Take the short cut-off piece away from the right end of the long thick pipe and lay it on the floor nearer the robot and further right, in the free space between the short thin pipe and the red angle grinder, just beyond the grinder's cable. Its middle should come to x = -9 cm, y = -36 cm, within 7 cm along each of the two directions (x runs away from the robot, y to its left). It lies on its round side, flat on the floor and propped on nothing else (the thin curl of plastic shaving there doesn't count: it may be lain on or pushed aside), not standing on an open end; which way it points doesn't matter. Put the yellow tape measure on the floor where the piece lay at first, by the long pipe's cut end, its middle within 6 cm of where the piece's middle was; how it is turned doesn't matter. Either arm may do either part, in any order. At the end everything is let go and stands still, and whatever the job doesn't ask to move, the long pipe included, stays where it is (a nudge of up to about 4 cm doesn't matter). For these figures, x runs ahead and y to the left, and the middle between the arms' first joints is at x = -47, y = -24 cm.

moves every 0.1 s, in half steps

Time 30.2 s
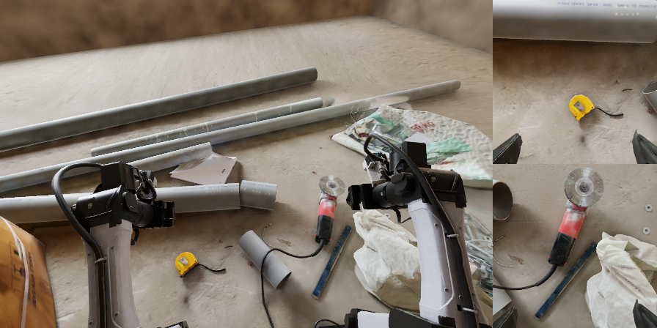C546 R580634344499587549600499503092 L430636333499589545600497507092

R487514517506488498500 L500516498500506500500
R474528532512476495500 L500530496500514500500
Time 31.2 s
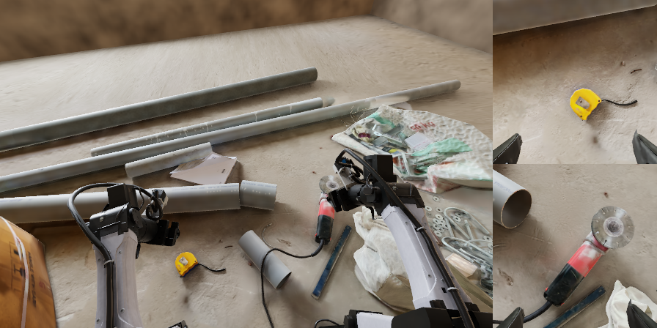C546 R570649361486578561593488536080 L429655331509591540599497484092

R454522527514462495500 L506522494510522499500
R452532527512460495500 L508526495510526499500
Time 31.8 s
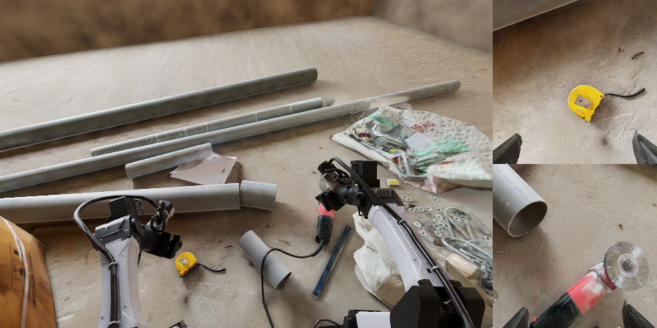C546 R562657371474571566580477556072 L430666329516591538595497468092

R452530529512462495500 L506526498510522499500
R450540527510458495495 L506526498510524499500
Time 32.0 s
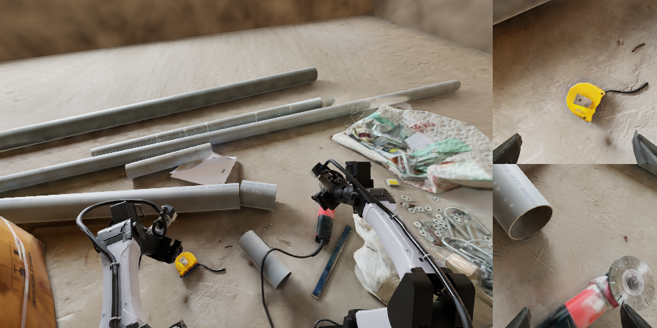C546 R559661374469569565574475562069 L430670328518591537593497463092

R446538537518454493495 L506532500510528499500
R452532527514462495500 L506526498508522497500
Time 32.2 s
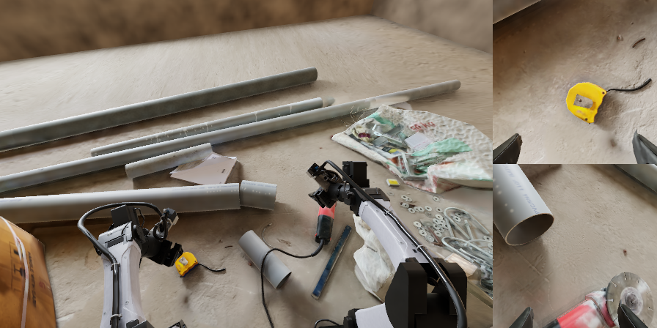C546 R557663378465566566568470567066 L430673327520591536590498457092

R448542523510458495500 L508532498508524497500
R446538535516454493500 L506540500508526497500
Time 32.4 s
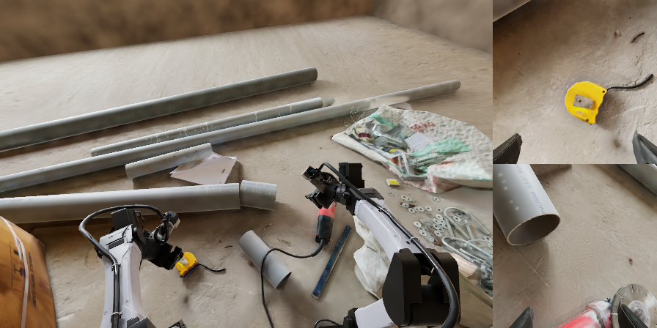C546 R554667381461565565562467571066 L430676327521591536588498452092

R452530529514462495500 L506534500504522496500
R448534529514458495492 L506536500504524496500
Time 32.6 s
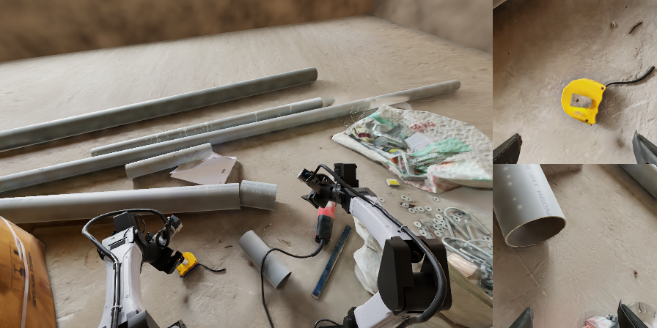C546 R551671383456565562555464576064 L430680326524591534585498447092

R444526539522454495492 L504542502508526497500
R452520531518460495500 L504534500506520496500
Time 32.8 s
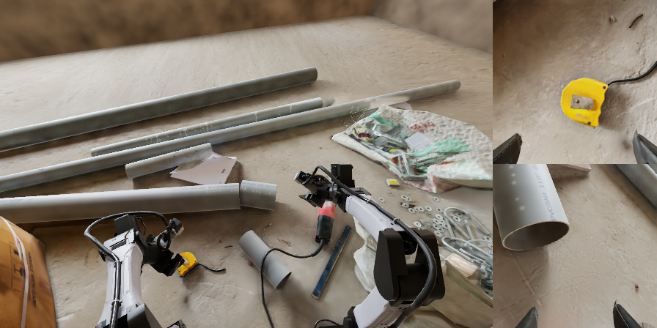C546 R549676386452564560547461579059 L430684326526591533582498442092

R450516533518460495500 L506532498506522496500
R451498541524462495500 L504528502508520497500
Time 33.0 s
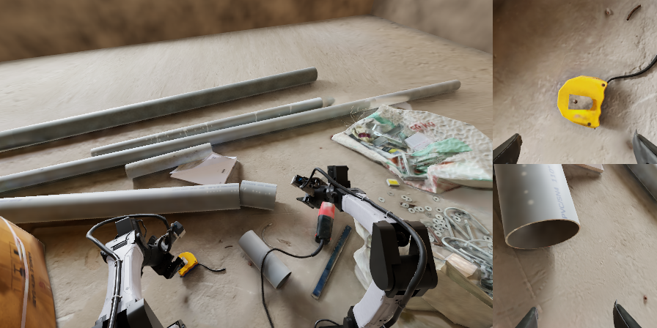C546 R546679388448563557541459582059 L430687325527591532579498438092

R451496547524462497500 L504534502506520494500
R460492532518470499500 L506522502504516494500
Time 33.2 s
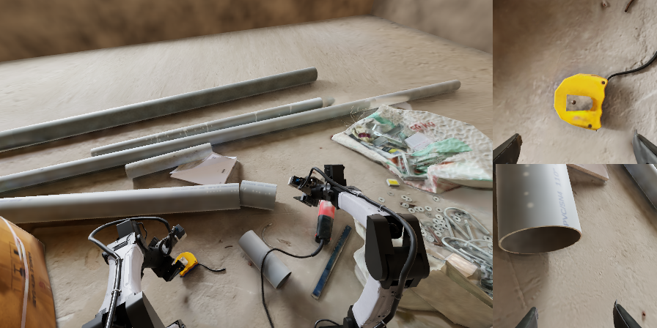C546 R544682390445563555534456583059 L430690325529591530576497435092

R464488528518472499492 L506516504506514496500
R464482530520474499492 L504512506508512497500
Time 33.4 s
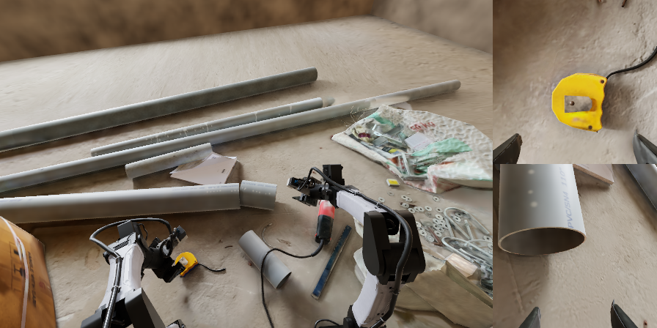C546 R543683392443562554530455584053 L430692325530591529573498432092

R464482532520476499500 L504514504506510494500
R468486526518478501500 L504514502504508494500
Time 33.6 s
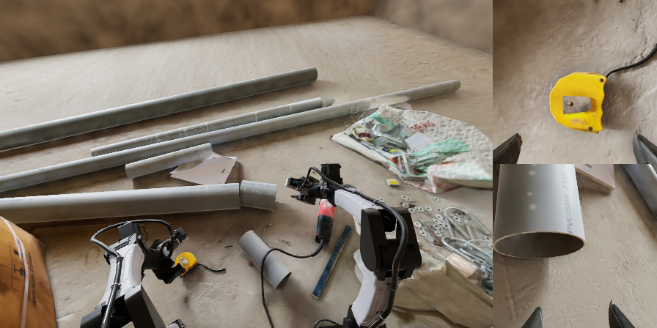C546 R541684393441561553526452584051 L430693324531591528571498430092

R470484524516480501500 L504510504506508494500
R472484524516480501500 L504508504506506494500
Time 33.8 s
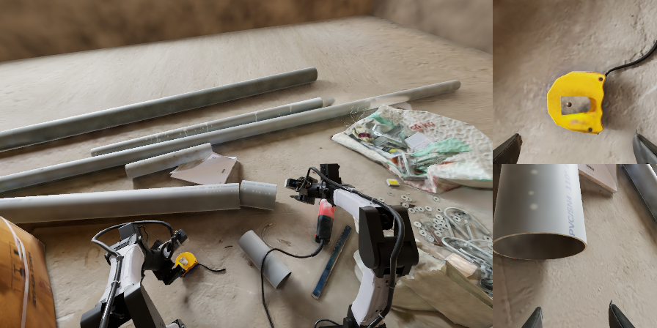C546 R541685394440560552523451584051 L430695324531591528570498429092

R472482524514482501500 L504508506506506494500
R470484524514482501500 L504508506504506494500
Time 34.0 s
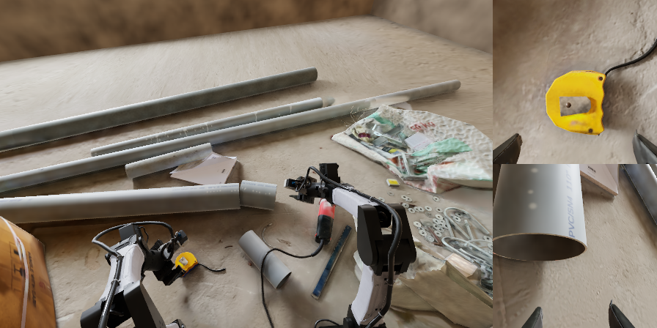C546 R540686395439560551521450584051 L430696324532591527569498427092

R473482520514484503500 L504506506504504494500
R477480517512486503500 L504502506506502494500
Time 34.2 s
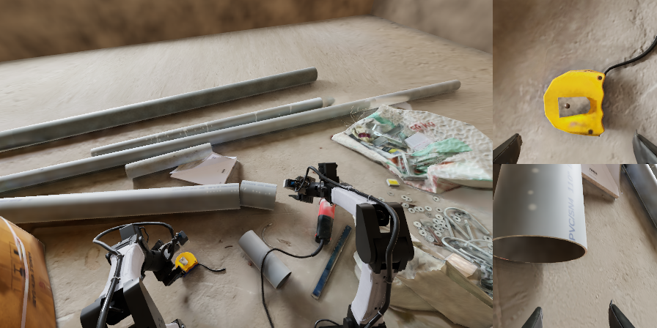C546 R539686396438560551519449584051 L430696324532591526568497426092

R479478513510488503500 L504498506506500496500
R481474513510490503500 L504496506506500494500
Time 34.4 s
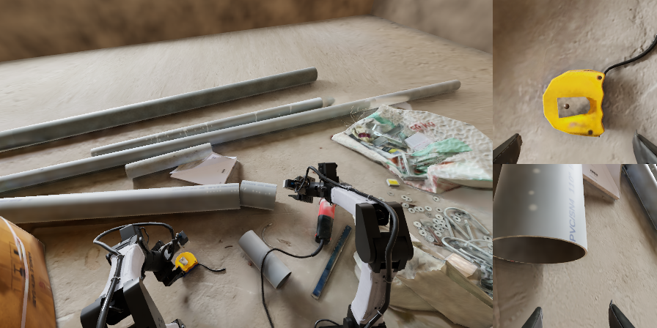C546 R539686396437559550518448584051 L430697324532591526567498426092

R481476513508492502500 L502494506506498494500
R481478513508492504500 L502494508506498494500
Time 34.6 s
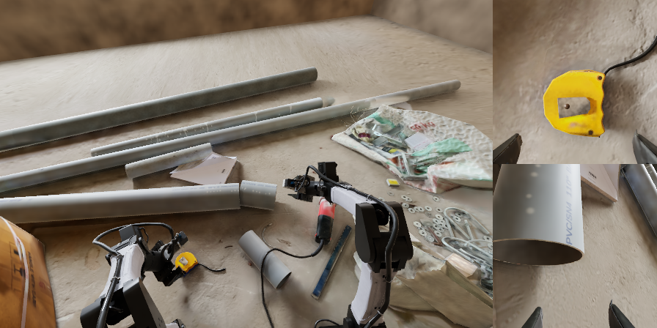C546 R538685397436558551517447583051 L430697324533590527568498426092

R486484507506494502500 L504496506
R492492503 L504496504
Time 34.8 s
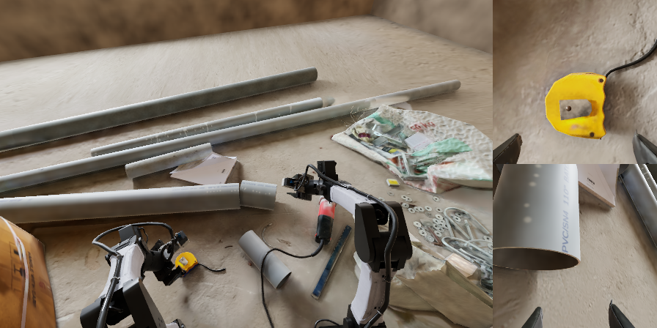C546 R537684397435557550516446582051 L431696325534590528568498426092

R496496502
R498496502
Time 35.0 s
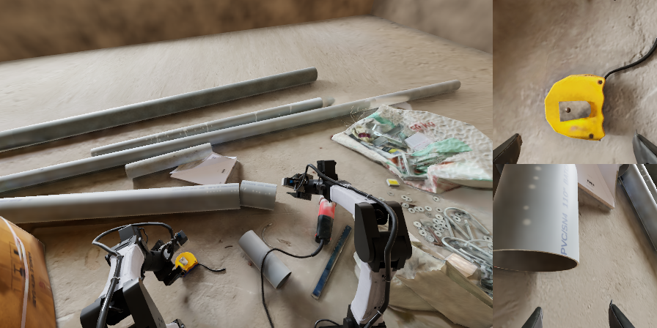C546 R537683398435557550516445582051 L431696325535589529568498426092

hold
hold
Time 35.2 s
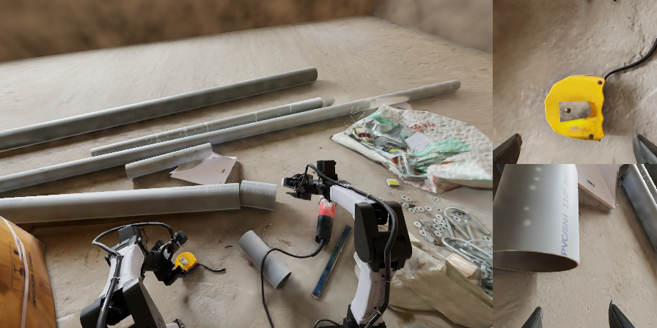C546 R537683397435557550516445582051 L431696325535589529568498426092

hold
R487512511 L502514500
R473524522500498500500 L508528500500502502500
